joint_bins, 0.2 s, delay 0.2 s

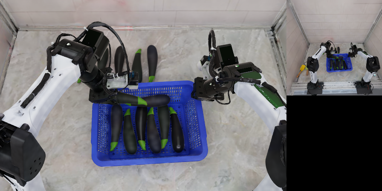R joints 11 105 77 -46 -20 14, 377 -173 100, 19 37 -91, -4 93 37, 13. L joints -22 110 102 -74 21 65, 340 99 170, -4 -37 -93, 100 0 -5, 40. Camera 0 7 883, 43 0 -90, -1 -100 0

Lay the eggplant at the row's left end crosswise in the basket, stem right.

128 128 128 128 128 128 19 118 133 113 150 125 118 92
